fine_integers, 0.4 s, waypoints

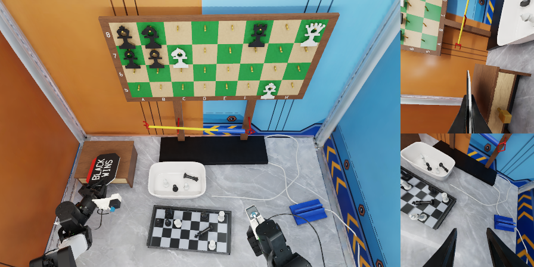R 267 -196 223, 72 11 -69, 39 -88 27, 49. L 441 358 178, 94 -34 -8, -15 -17 -98, 7. Camera 4 -18 1129, 57 1 -82, 1 -100 -1
26714,-19552,22254,27102,7318,11938,4887,44111,35787,17793,-12595,14556,-15507,650

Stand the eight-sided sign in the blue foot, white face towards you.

29227,-10725,21737,23181,7575,15001,4806,44069,33171,22984,-16201,13847,-16924,0
